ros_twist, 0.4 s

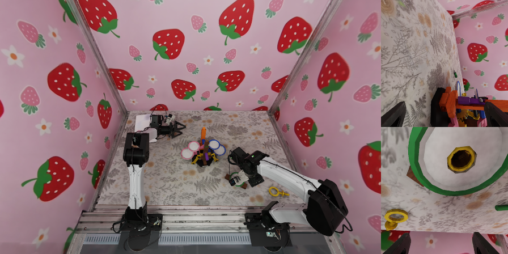R 199 -258 90, 21 -37 -91, 92 38 6, 73. L 509 118 84, 19 -95 -24, -21 -28 94, 96. Camera -118 62 886, 63 0 -78, -1 -100 -1

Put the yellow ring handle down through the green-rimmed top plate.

right_twist: {linear: {x: -0.027, y: -0.124, z: -0.015}, angular: {x: 0.22, y: 0.05, z: -0.62}}
right_gripper: {position: 0.072}
left_twist: {linear: {x: 0.000, y: 0.000, z: 0.000}, angular: {x: 0.00, y: 0.00, z: 0.00}}
left_gripper: {position: 0.096}
